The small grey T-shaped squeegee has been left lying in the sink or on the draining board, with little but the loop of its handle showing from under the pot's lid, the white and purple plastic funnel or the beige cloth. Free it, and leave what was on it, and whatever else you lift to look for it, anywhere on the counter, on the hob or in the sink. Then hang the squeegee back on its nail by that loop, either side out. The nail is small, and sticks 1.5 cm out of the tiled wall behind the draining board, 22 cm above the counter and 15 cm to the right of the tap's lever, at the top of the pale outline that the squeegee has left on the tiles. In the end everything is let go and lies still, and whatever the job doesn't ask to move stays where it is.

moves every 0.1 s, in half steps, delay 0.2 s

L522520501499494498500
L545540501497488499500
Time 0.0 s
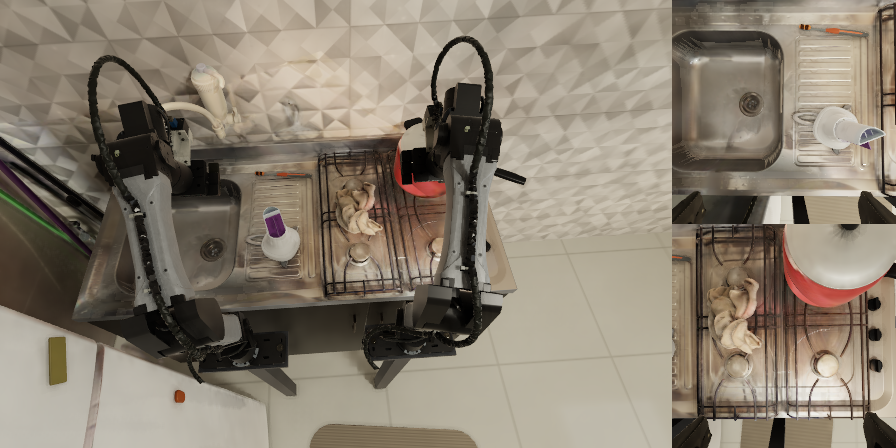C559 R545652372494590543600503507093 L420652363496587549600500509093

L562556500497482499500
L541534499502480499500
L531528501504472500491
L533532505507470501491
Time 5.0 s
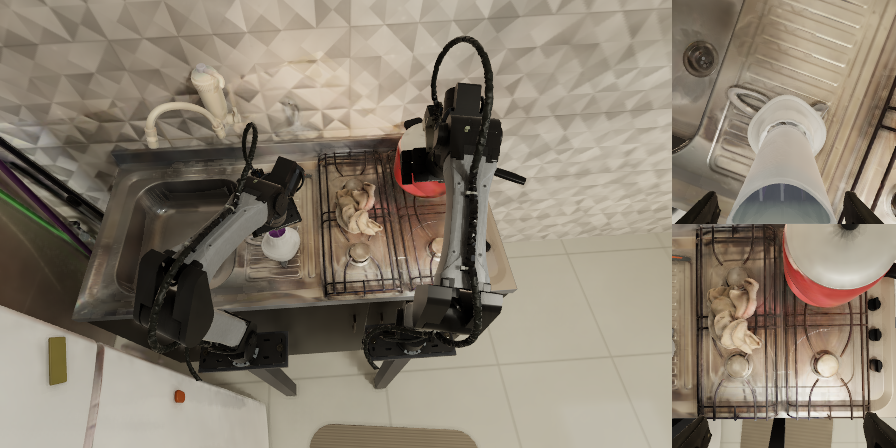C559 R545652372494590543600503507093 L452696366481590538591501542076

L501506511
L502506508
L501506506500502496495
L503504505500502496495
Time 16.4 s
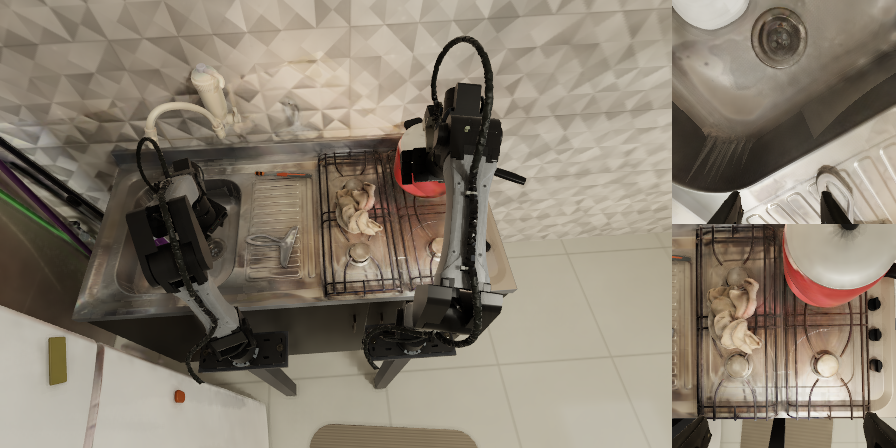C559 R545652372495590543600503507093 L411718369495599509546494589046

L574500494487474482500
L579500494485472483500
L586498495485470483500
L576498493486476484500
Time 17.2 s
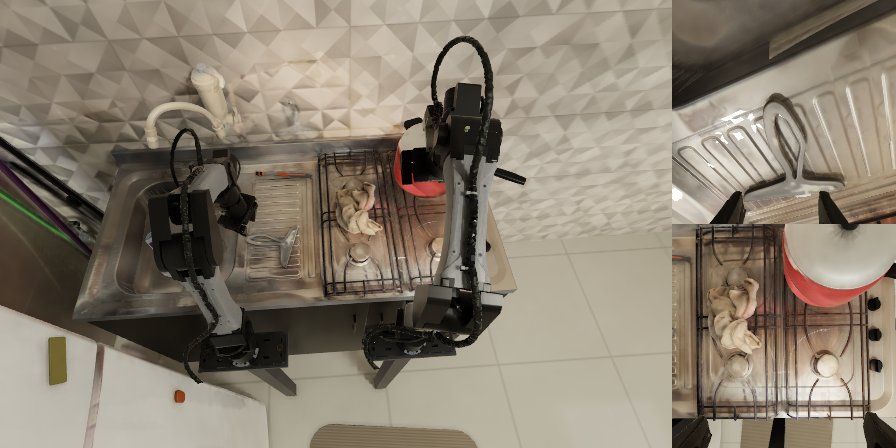C559 R545652372495590543600503507093 L433717373508600503531495595046

L539498489489484490500
L534498487490486492500
L528500485489488494500
L527500483489488494500
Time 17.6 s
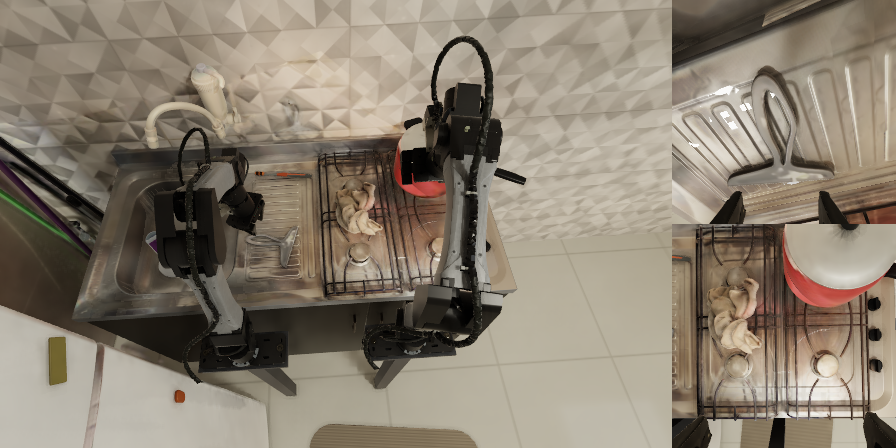C559 R545652372495590543600503507093 L438717373512599501524496597046

L526500486489490494500
L526500486490490493500
L519500484491492495500
L514500483492492497500
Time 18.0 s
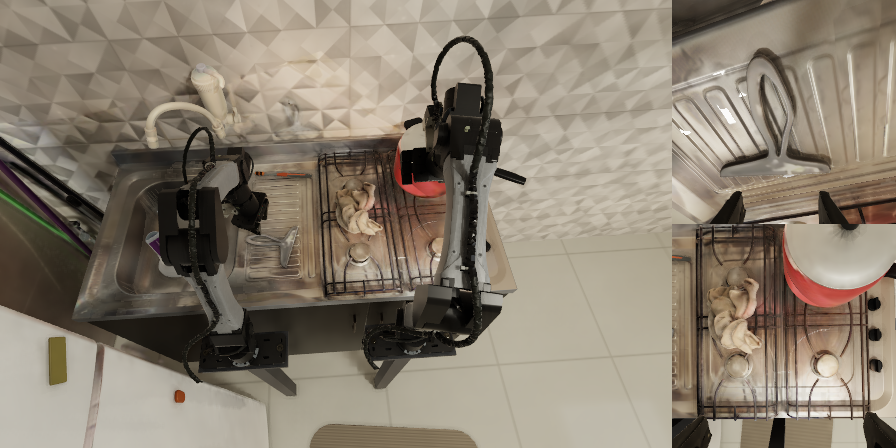C559 R545652372495590543600503507093 L442717374514599500521497598046

L509500482492494497500
L508500483492494497500
L508500483492496497500
L508500483493496499500
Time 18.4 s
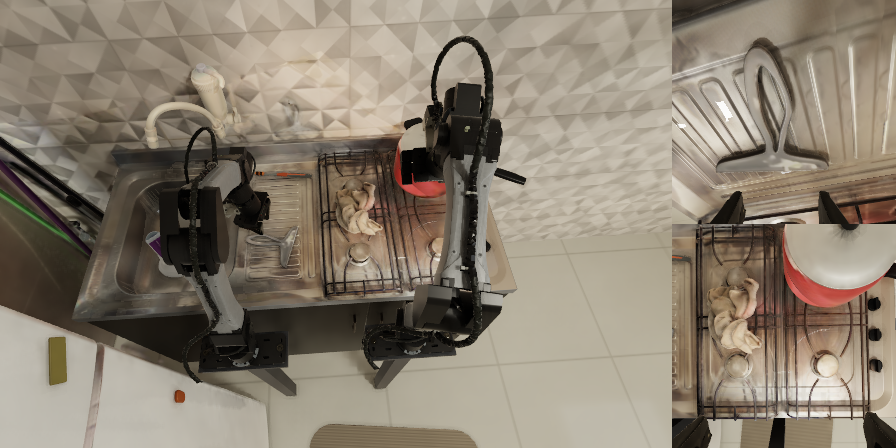C559 R545652372495590543600503507093 L443717374515599500519497598046

L506500484493498499500
L503500488495498498500
L502500490
L499500494
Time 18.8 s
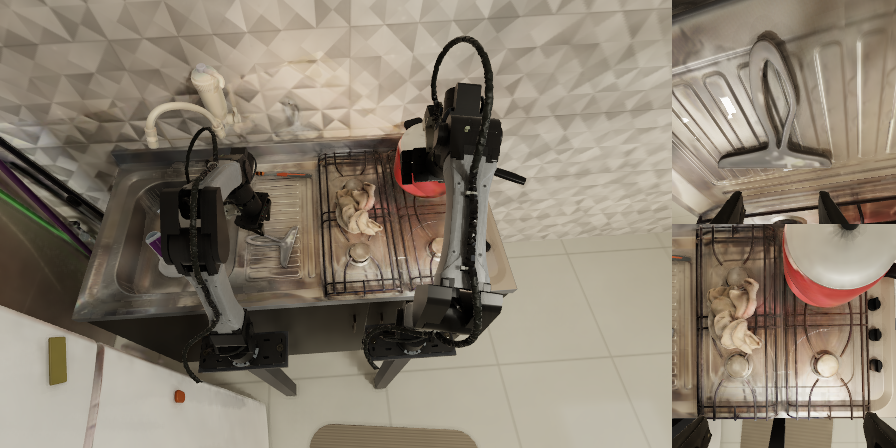C559 R545652372495590543600503507093 L444717372515599498518499598046

L498500496
hold
hold
hold
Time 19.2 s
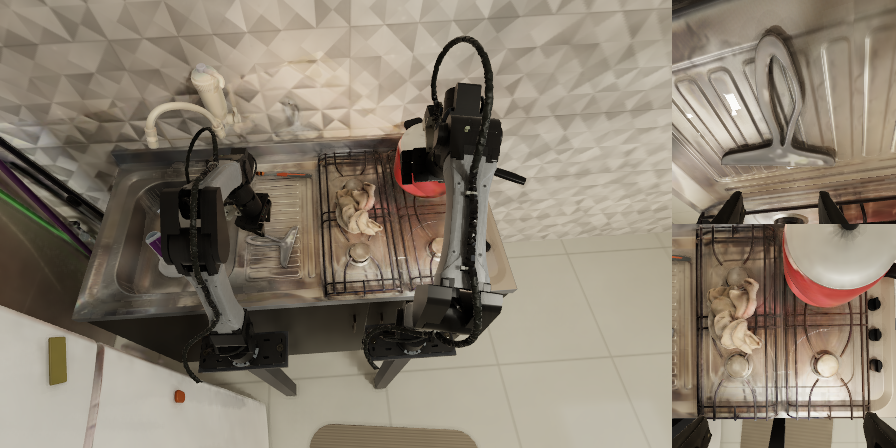C559 R545652372495590543600503507093 L444717372516599497518500598046

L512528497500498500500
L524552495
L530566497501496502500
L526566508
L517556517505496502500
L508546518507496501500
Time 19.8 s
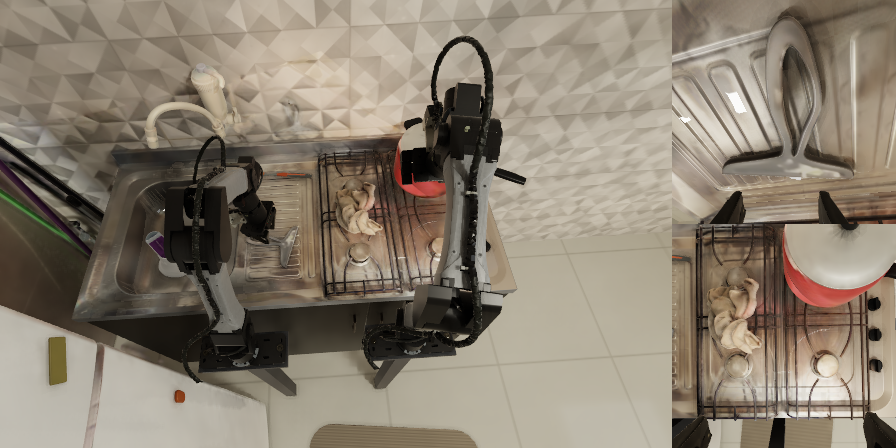C559 R545652372495590543600503507093 L447724369516599494517503598046

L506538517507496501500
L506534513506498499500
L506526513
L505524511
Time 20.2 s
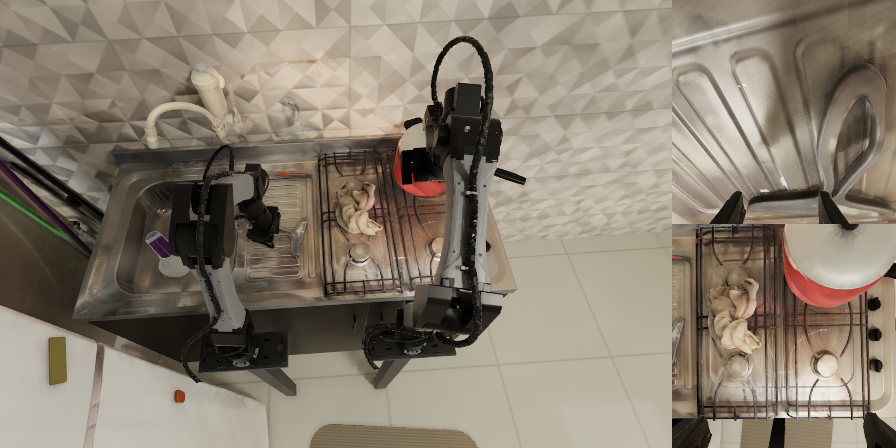C559 R545652372495590543600503507093 L449731370516599496515502599046

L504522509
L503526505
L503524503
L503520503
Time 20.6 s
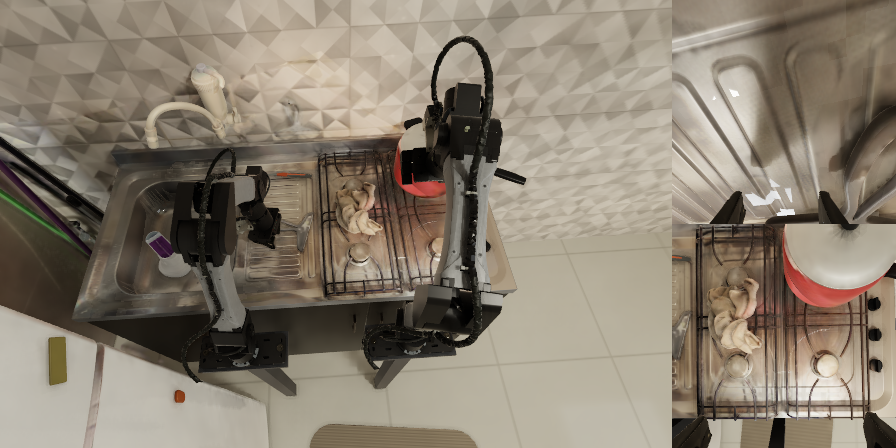C559 R545652372495590543600503507093 L449733370516599497515501599046

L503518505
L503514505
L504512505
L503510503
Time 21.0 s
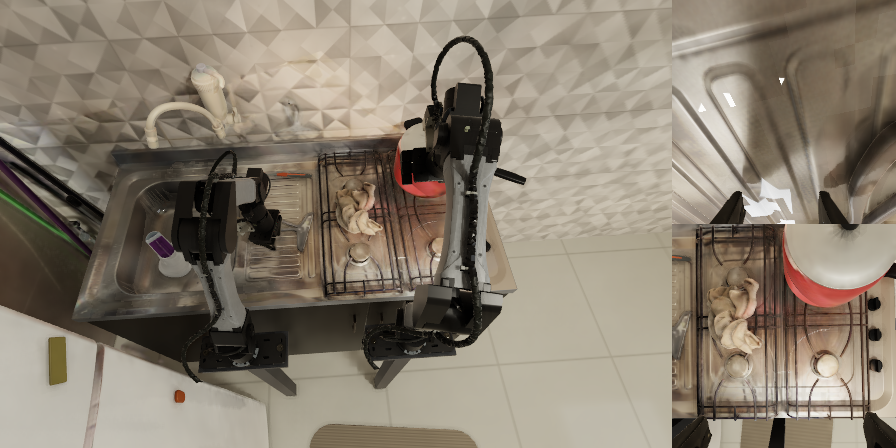C559 R545652372495590543600503507093 L449735370516599497515501599046

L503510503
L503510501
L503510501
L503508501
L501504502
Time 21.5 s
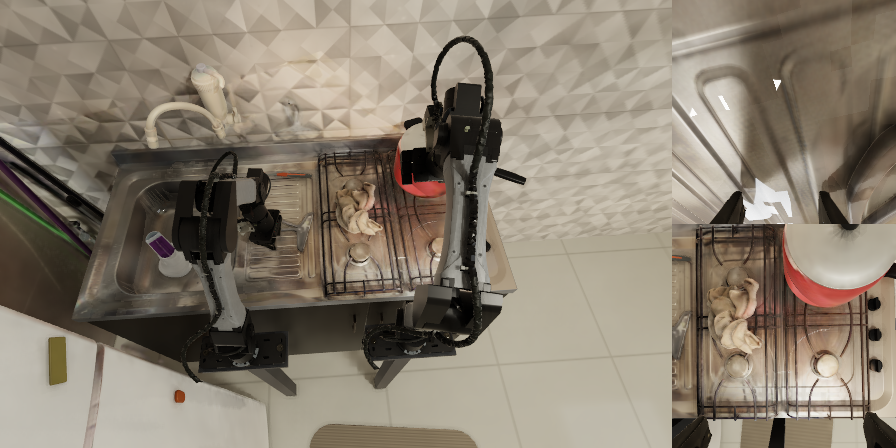C559 R545652372495590543600503507093 L449736371516599497515500599046

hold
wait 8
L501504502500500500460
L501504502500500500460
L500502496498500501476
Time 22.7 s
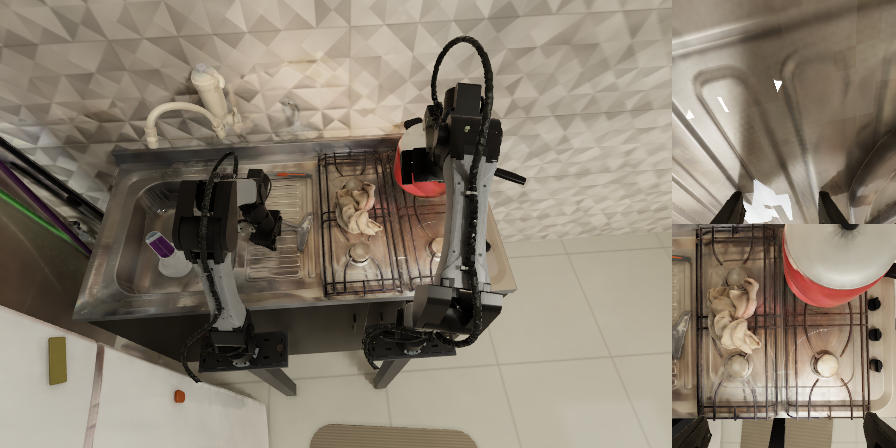C559 R545652372495590543600503507093 L449736371516599498515500599035

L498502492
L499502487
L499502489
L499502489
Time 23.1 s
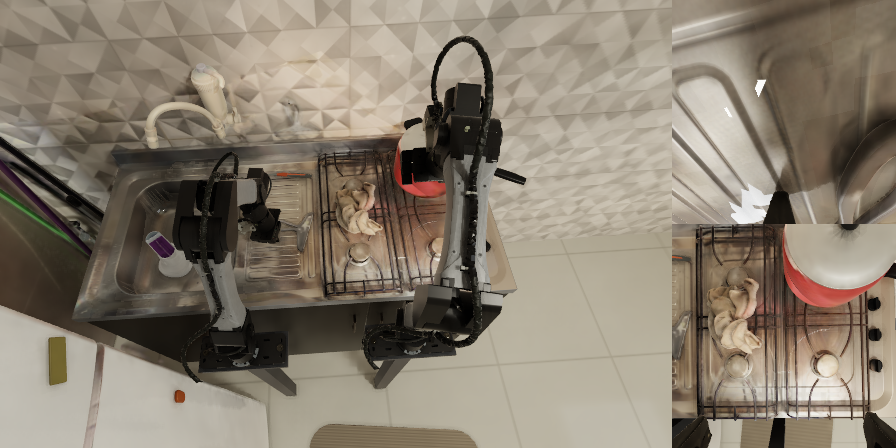C559 R545652372495590543600503507093 L450736372516599500515498599000

L499502489
L498502490
L498502490
L499502489
L499502489
L498502490
L498502490
L498502490
L499502489
L499502489
L498502490
L498502490
L498502490
L505464497494500501517
L514426507494502501517
L534428535496502502535
L547442564504502500523
L549466568504500500512
L534486544
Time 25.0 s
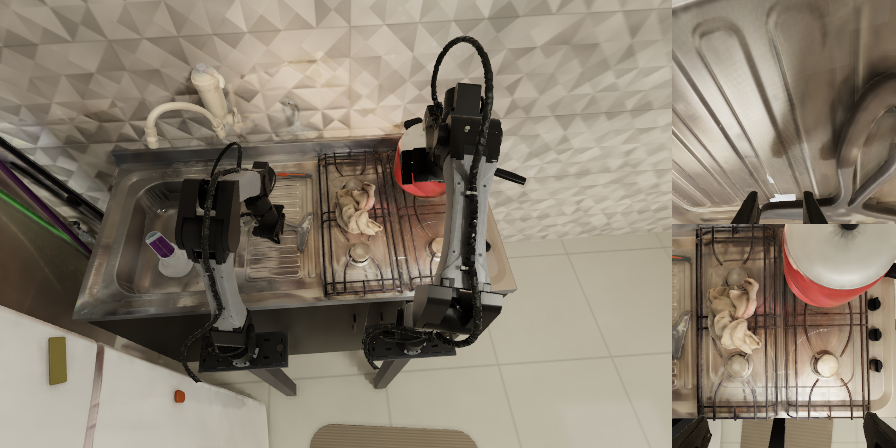C559 R545652372495590543600503507093 L453730373515599494517503598033

L517504532503496501507
L509510529504496500507
L509514533508496498500
L510512540511498499500
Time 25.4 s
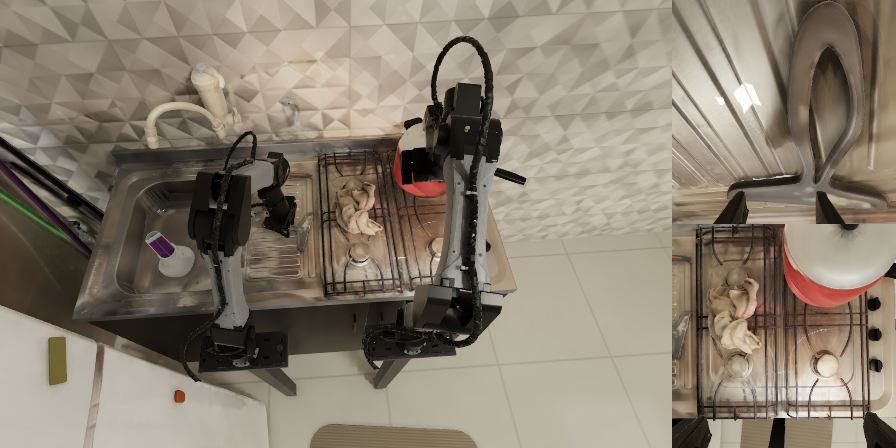C559 R545652372495590543600503507093 L459731377514598490518507598046

L511506543514498498500
L508496545516498497500
L507498543516498497500
L504504542516498497500
